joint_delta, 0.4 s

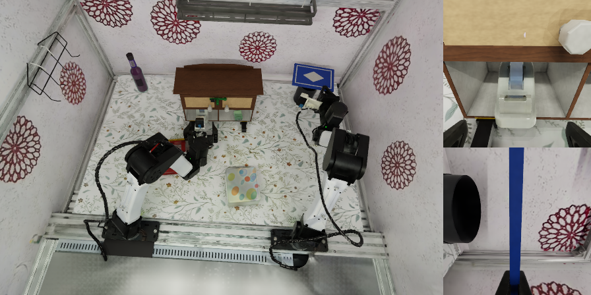R joints -15 125 66 56 -12 -90, 576 -417 164, 100 -5 0, 0 1 100, 7. L joints -40 126 47 67 -44 -7, 433 84 66, 99 6 -15, 6 -100 -2, 91. Camera -122 -21 935, 46 1 -89, 5 -100 1

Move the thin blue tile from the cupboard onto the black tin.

R501557530528500501493 L500500500500500500501
